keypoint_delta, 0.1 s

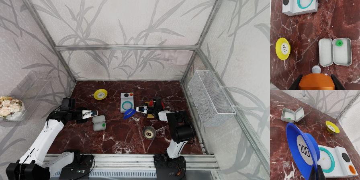R 0 792 441, -94 28 20, 6 -46 89, 3. L -326 735 369, 34 83 45, 13 43 -89, 44. Camera 905, -1 78 63, 100 1 0

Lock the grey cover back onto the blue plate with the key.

R492484512504511503506523497 L485501495428493548437529469
